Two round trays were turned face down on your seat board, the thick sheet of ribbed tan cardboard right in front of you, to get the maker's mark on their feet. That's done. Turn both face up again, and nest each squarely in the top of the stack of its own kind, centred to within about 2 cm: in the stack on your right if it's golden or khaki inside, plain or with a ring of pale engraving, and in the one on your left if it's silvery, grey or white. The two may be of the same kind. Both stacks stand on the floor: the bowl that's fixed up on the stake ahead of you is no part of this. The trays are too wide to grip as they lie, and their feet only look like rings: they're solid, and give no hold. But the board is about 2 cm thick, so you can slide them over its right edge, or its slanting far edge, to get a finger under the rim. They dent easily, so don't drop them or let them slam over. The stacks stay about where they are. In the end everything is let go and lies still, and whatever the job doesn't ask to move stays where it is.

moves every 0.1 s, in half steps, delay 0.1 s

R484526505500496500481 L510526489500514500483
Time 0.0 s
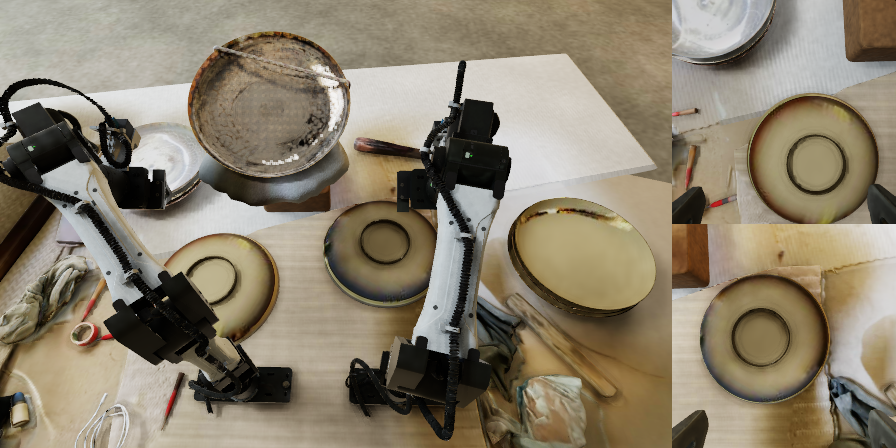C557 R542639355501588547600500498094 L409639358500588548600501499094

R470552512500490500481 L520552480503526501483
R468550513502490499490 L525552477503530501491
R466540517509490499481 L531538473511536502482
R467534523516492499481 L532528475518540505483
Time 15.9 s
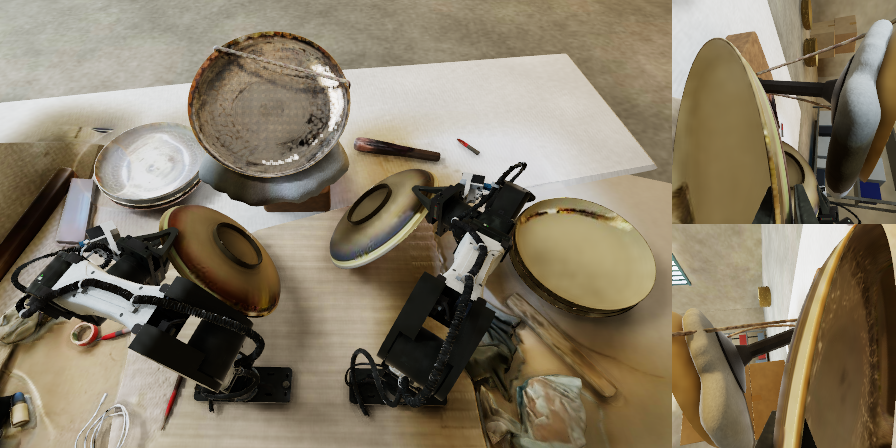C557 R539657374436520574512598484008 L424649346541524588521404517010

R487450501520498490493 L525474506511506510491
R488450500520498490493 L522476505511506510491
R488450500520498490493 L522478505509506511495
R488450500520498490493 L522478505509506511495
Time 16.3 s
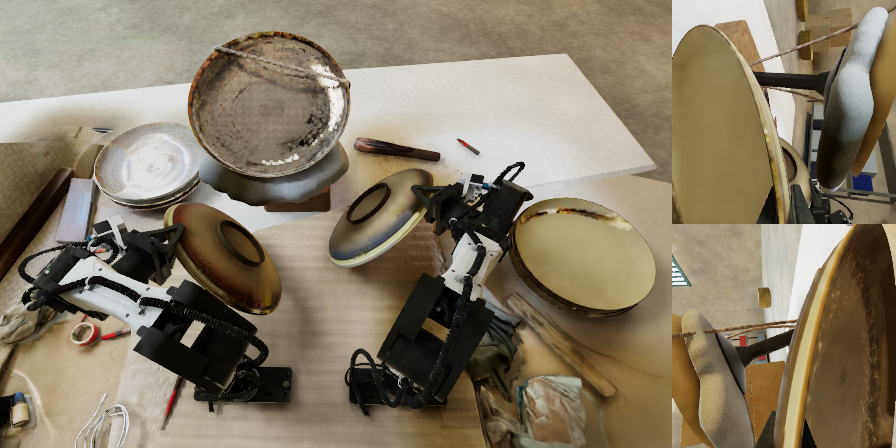C557 R539657375437521575512598483008 L426648347544522587519403515006

R488450500521496489493 L524478504509506511495
R487450499521496489493 L521480503509504511495
R487448499521496489493 L517482501508502509495
R487450499521496489493 L514482500507502507495
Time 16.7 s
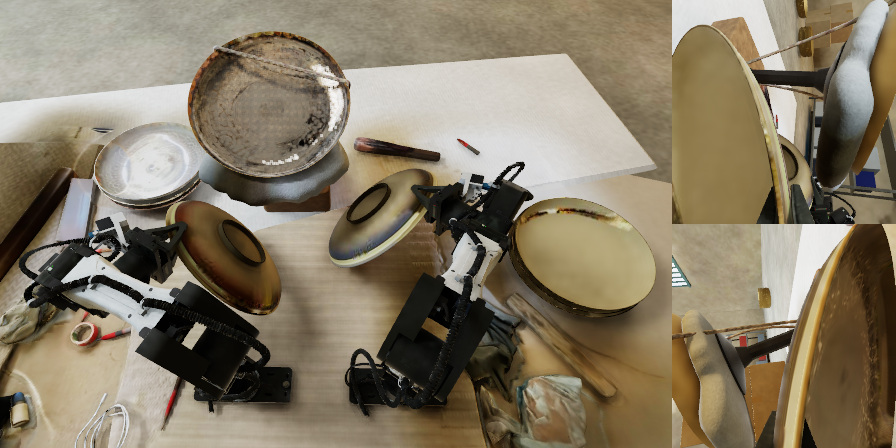C557 R539657375437521575512598483008 L427647347545523586522403515006

R487448499521496489493 L513484499509502506495
R487448499520496490493 L513484499509500506495
R487448499520496490493 L513484499509500506495
R487448499521496489493 L513484499509502506495
R487450499521496489493 L513484499509502506495
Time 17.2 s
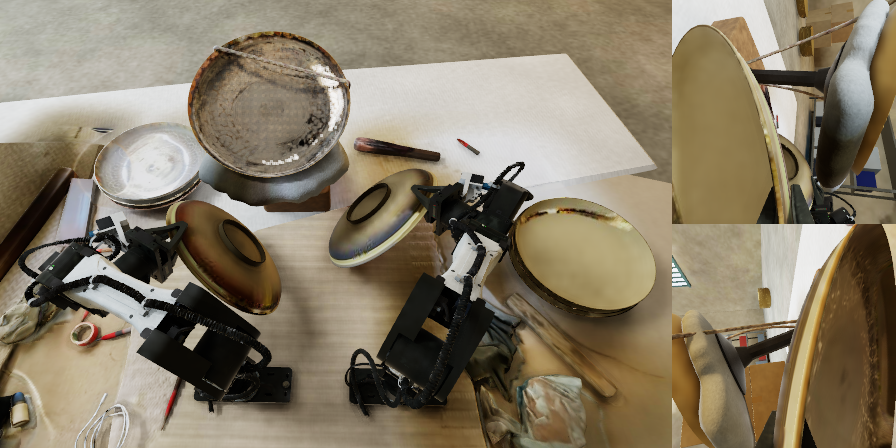C557 R539657375437521575512598483008 L427647348545523586522403515006

R487450499520496490493 L513484499509502506495
R487450499520496490493 L513484499509502506495
R487448499521496489493 L513484499509502506495
R487450499521496489493 L513484499509502506495
R487448499520496490493 L513482499509502506495
R500500500500500500493 L500500500500500500495
hold
hold
hold
hold
hold
R500500500
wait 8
L500500500
hold
hold
hold
hold
hold
R494472499500498493493 L500470507499502506495
R487442499502498485493 L501440513496502512495
R483412499500498474493 L503406524493506526495
R480388498500500467493 L504380528494506532495
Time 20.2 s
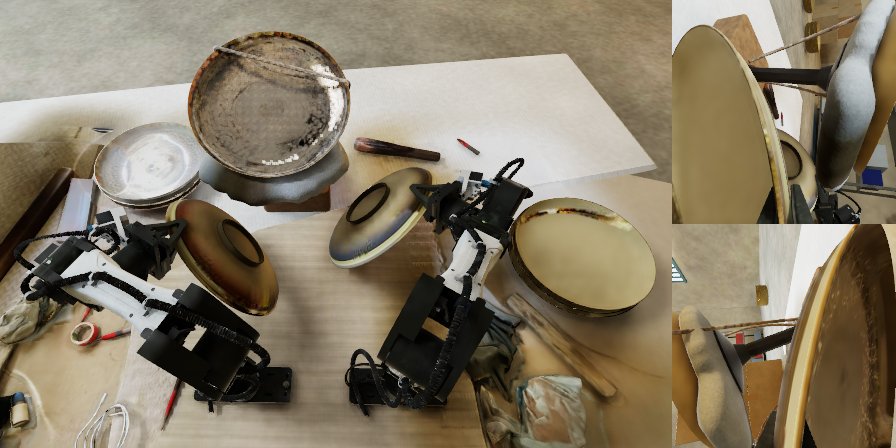C557 R537655375436525573517597482008 L427644349545532583530407520006

R480360494505500459493 L504378528497504540495
R475336490514496455493 L504392528495504541495
R479340485513496449493 L498430523489500542495
R485360484507496448493 L487458520485498547495
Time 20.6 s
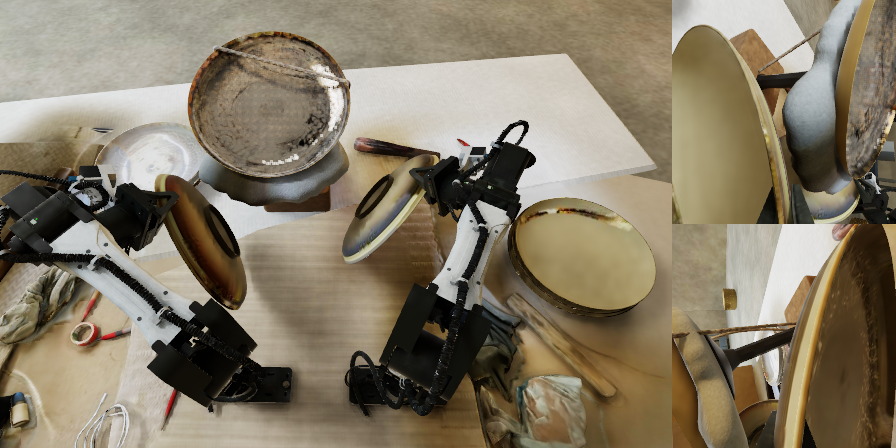C557 R536641376445543572540589478008 L428629353539549578554419524006

R499400479498500444493 L477480512488494555495
R512436478491504442493 L470484512491494565495
R525460472489504438493 L465490508496494571495
R534466471490504435493 L463486505503494579495
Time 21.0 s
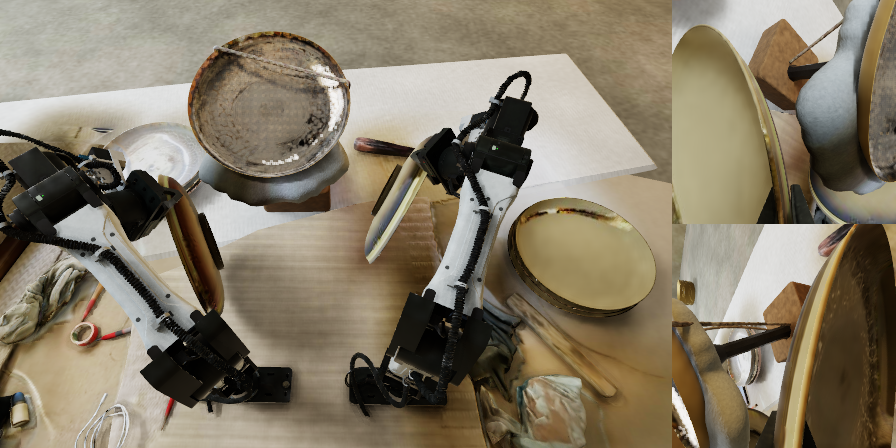C557 R537634374458563565562572470008 L429633352528569567570437535006

R544464472495502432493 L456486502508494587495
R550464475498500430493 L449492502514496593495
R560466476499498427493 L442502502514496596495
R566468477498498426493 L431504504513498598495
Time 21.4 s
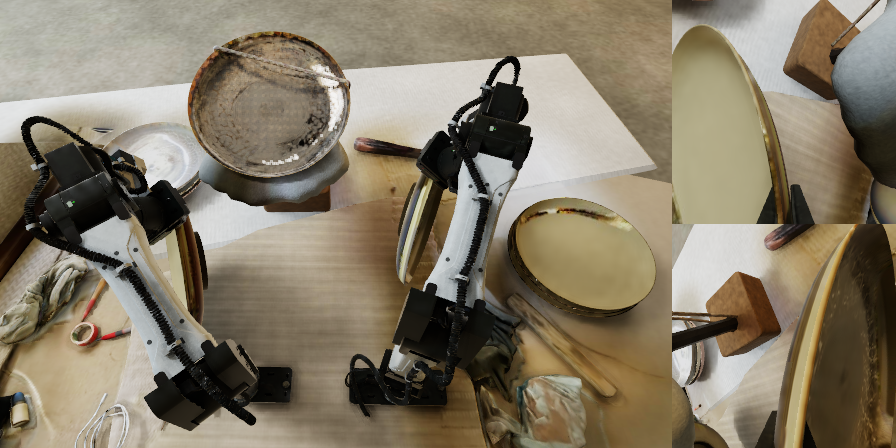C557 R542638369476581554580548464008 L431640346510580559585462537006

R577468479497496424493 L426506500513500603495
R585466481495496422493 L424504496514500607495
R597464485496496419493 L422506493515502609495
R606462487497496417493 L419506492515502609495
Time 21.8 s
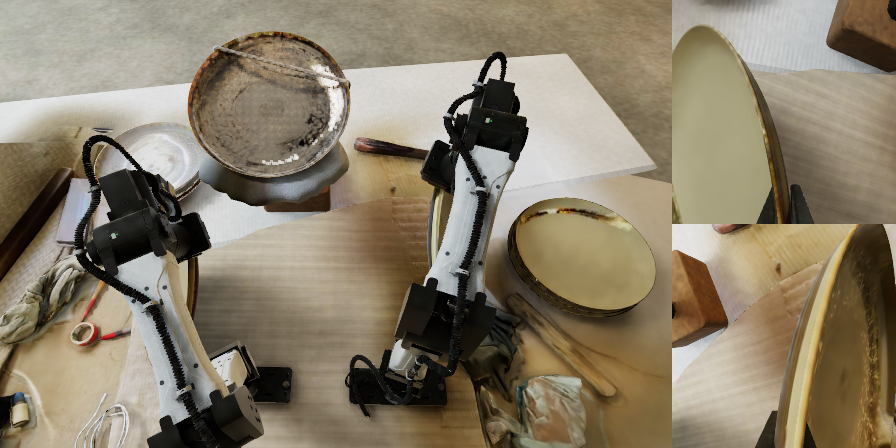C557 R548642366493590543591524465008 L433653339494586550594488532006

R621460492499496413493 L414508495516500611495
R635460497500496410493 L411508502517500612495
R655454505504498405493 L417508515520502613495
R673442515510502401493 L422506526523500611495
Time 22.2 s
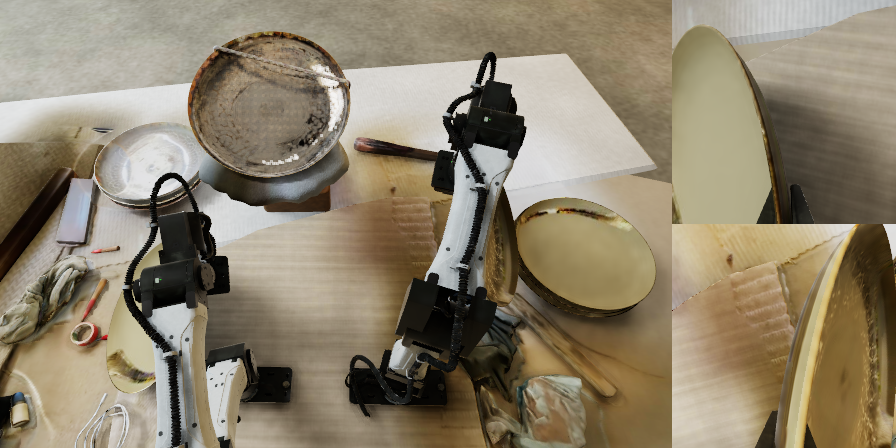C557 R559646363516593534597493475008 L433672329471585543596525514006

R691430516515502398493 L441504552528502610495
R699418515518502391493 L461500572532502606495
R703412510521498387493 L497472606543502598495
R703402506523498383493 L529450631553502590495
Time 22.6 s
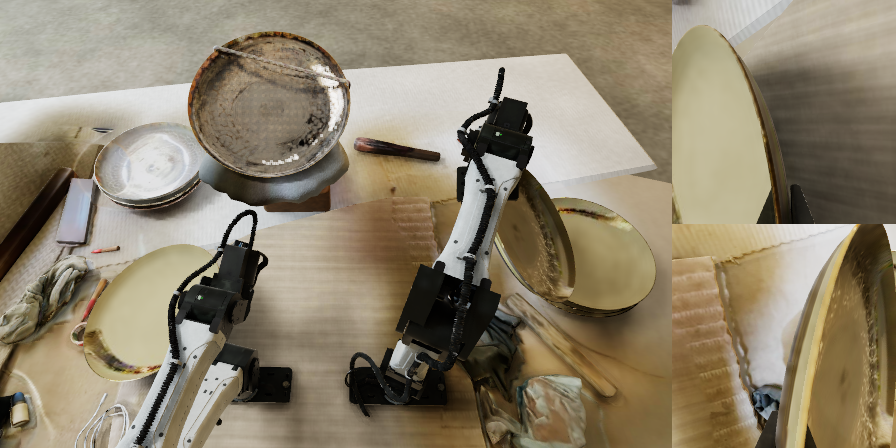C557 R576654364534589531594470483008 L436688329456578545584553491006

R705392505529494382493 L552422645562500575495
R708378507533494377493 L563404647569502560495
R707374515538490374493 L565396639572502546495
R705372524542486369493 L561398629570502543495
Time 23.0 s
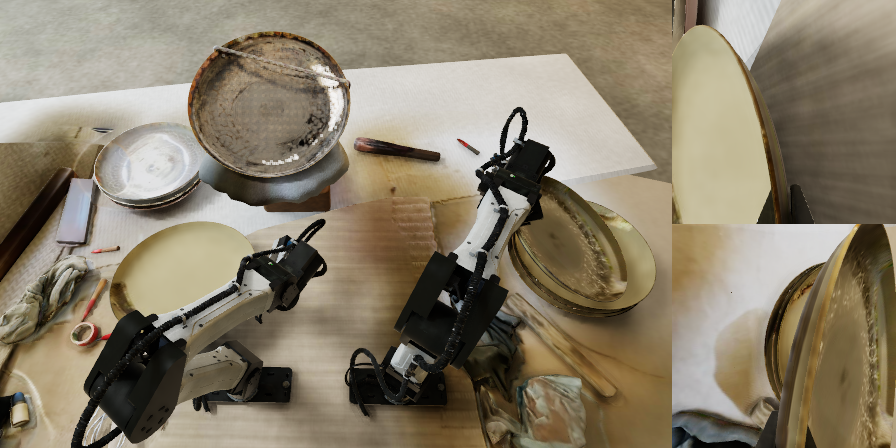C557 R598671362551580533585447498008 L452693346447567553569570482006

R694374528547482368493 L528436592558500546495
R691384532547478366493 L497470562548496545495
R672402532547482377493 L472486542543494541495
R657424530546486386493 L463494531540494541495
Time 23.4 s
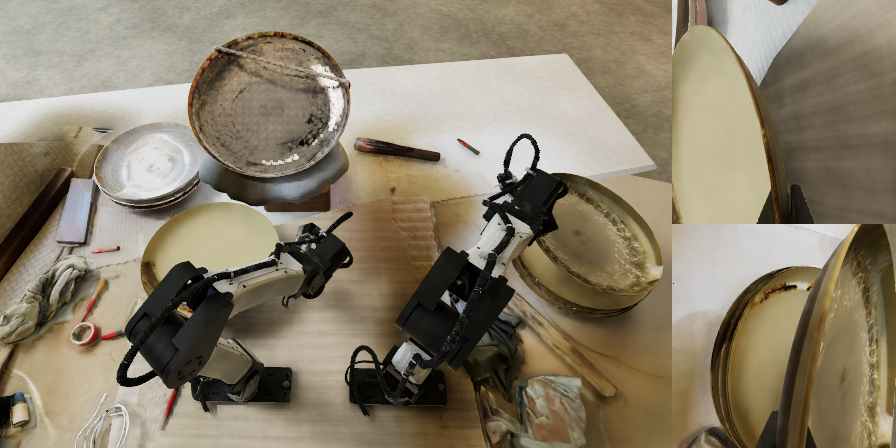C557 R608676363560569541574433504008 L461697353447563558568572484006

R638434523545492396493 L464494530537494536495
R623434519545498403493 L471490533535494530495
R611424517544502408493 L478480533533494519495
R603410517542506414493 L483478530530494514495
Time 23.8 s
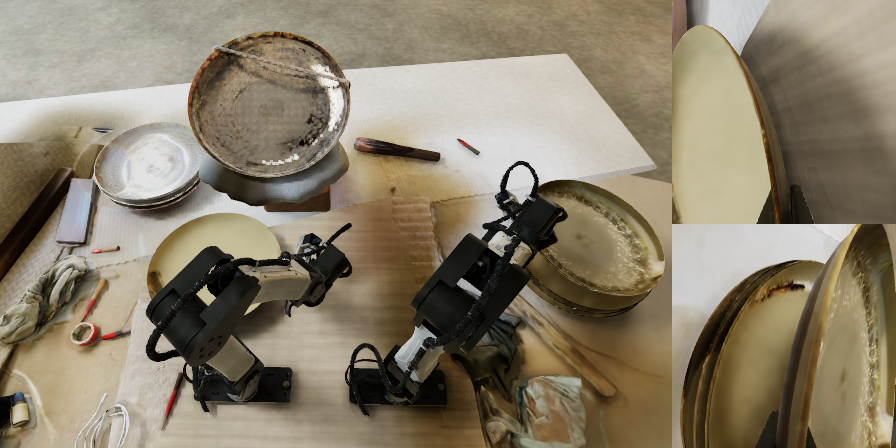C557 R615692363562564546568427510008 L460707353447562557568572485006

R595398518542508421493 L489482524526494507495
R586388519539510430493 L491492520521494503495
R577382517535510440493 L495498518515496502495
R567386516531510452493 L498504515513498499495
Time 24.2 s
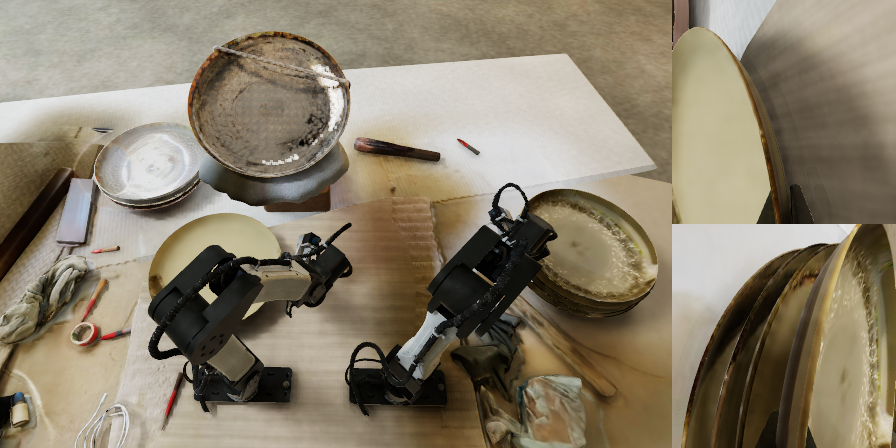C557 R617700363565559549562423510008 L460707353447562558569571487006

R548426508521510470493 L501504513508500497495
R531470497512510485493 L504506510501500494495
R520492490504510495493 L504504510
R510514482499512506493 L502504511
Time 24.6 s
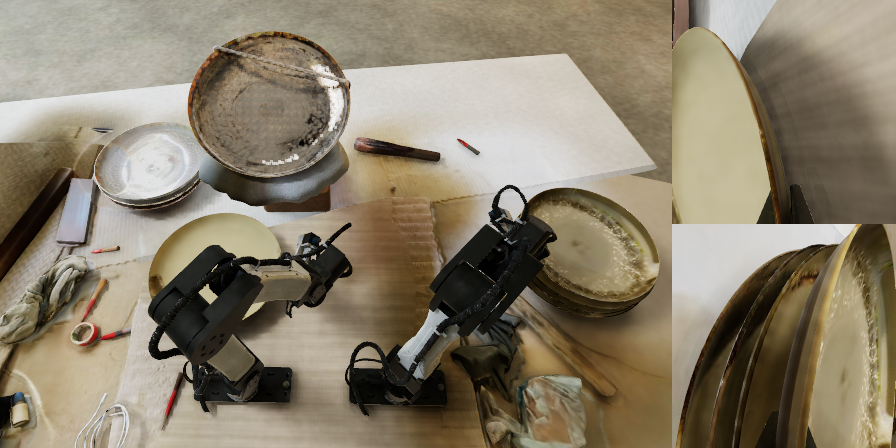C557 R617700363565558550562422510008 L460707353447562558569571487006

R510512482499512506493 L506504513504500495495
R510512482500512504493 L506504513504500495495
R510512482500512504493 L506504513504500495495
R510512482500512504493 L503504512504500495495
R511512484500512504493 L503504512504500495495
R510512482500512504493 L503504512
R511510484499510503493 L502504511
R510512482498510504493 L502502511
R511510484499510503493 L502502511
R510512482499510503493 L502504511
R511512484499510503493 L502504511
R511512484498510504493 L502502511
R511510484498510504493 L502502511
R510512482498510504493 L502502511
R510512482498510504493 L502502511
R511508484498510504514 L500500512502500496514
R514506484499510503509 L498498511504500495511
R513502483498510504515 L498492508504498495517
R509502477497510507507 L497482507508498497507
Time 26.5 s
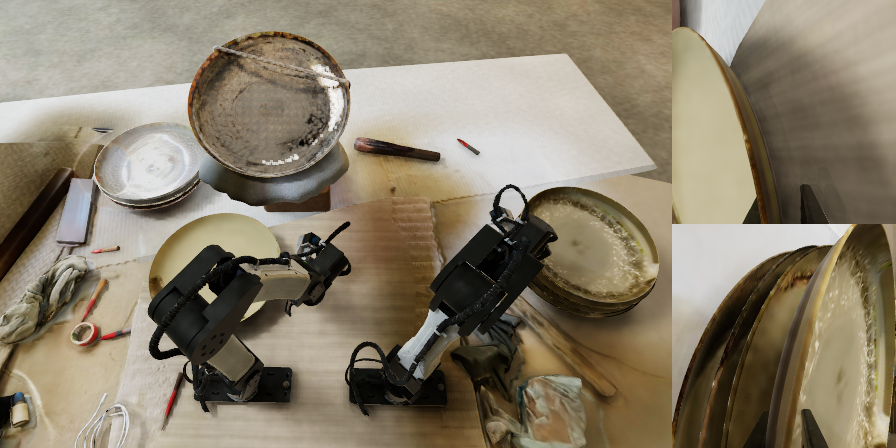C557 R617700363565557550561422509018 L461708353449565557570570484019

R498490471497510507507 L505468497509498499506
R484484460495510508500 L511454488511498502500
R464470447495510508508 L522434474512496504508
R449454438495510508507 L530420465515496505507
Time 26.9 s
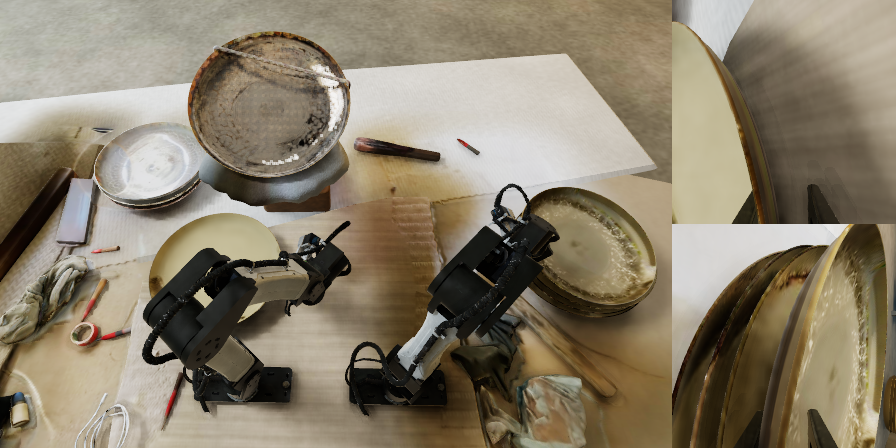C557 R616697361565557550562422509027 L464706350451568555572567481029

R441438433496510505527 L530408455516494506527
R441428438499510503524 L522406446514492508523
R432454453500512512513 L475414457513478509516
R424480470501516521500 L427424471513468509500
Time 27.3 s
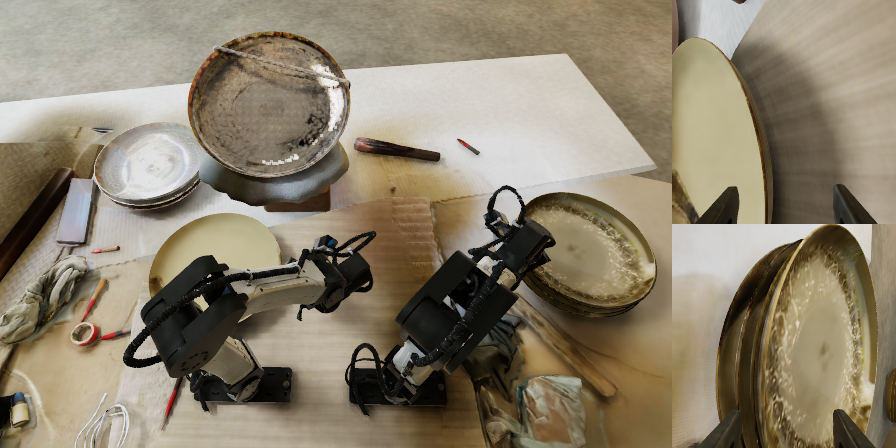C557 R606689353563560548565424509054 L473696343454569556573565481057

R418504483501518528500 L396430481512460511500
R414514481500520531500 L393440488512460511500
R419510478502524529500 L402450491510464512500
R421504477503526527500 L407456495510466512500
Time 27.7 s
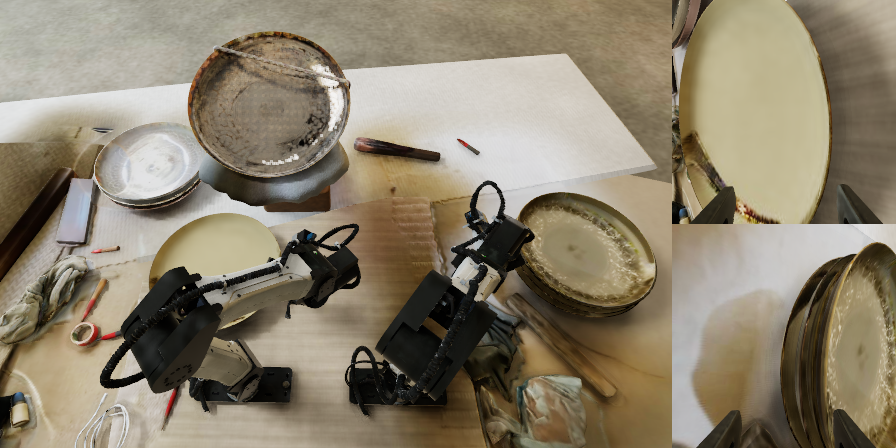C557 R592693353553570547576435510054 L460691340444569546575565494059

R422502478503526527500 L411462495510468512506
R423504476503528527500 L414468495509470513506
R423504476503528527500 L415472493507470515500
R452498476504526517500 L437476495507482515500
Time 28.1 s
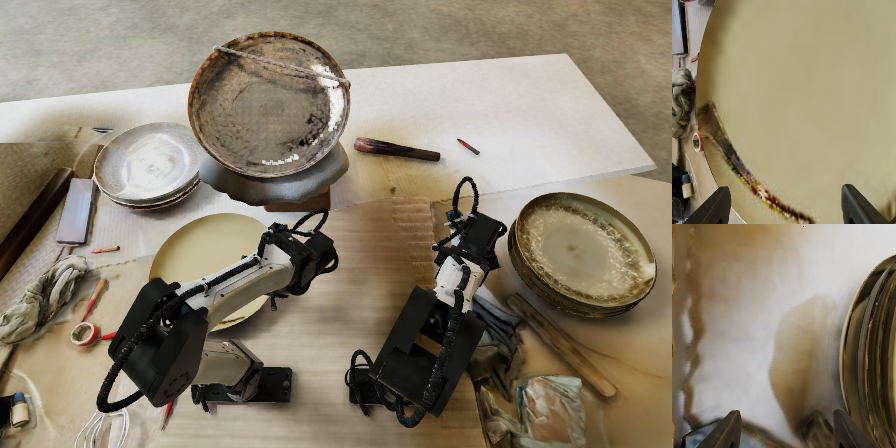C557 R576697353541580544587451506054 L447688339435569532575565511064

R452496476504526517500 L437476490505482516500
R447496477503526519500 L432474486505482516500
R430496480502524522500 L414472481504474517500
R452492481502522515500 L433476484503484519500
